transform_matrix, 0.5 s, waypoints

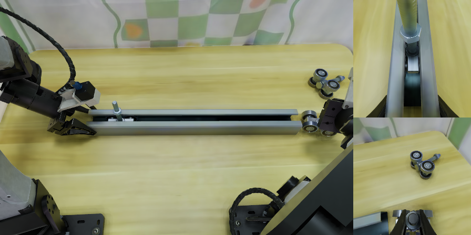R 230 -392 89, 79 -22 -57, -28 -96 -1, 18. L 252 178 25, -3 -71 -71, -100 4 0, 55. Camera -87 -3 554, 54 -4 -84, -5 -100 2
right matrix: 0.548 -0.280 0.788 0.230 -0.171 -0.960 -0.222 -0.392 0.819 -0.013 -0.574 0.089; gripper: 0.018
left matrix: -0.023 -0.999 -0.030 0.252 -0.707 0.037 -0.706 0.178 0.706 0.005 -0.708 0.025; gripper: 0.055

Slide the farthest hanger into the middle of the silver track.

right matrix: 0.526 -0.285 0.801 0.229 -0.160 -0.959 -0.235 -0.383 0.835 -0.005 -0.550 0.084; gripper: 0.015
left matrix: -0.025 -0.999 -0.029 0.252 -0.708 0.038 -0.705 0.178 0.706 0.003 -0.709 0.025; gripper: 0.013
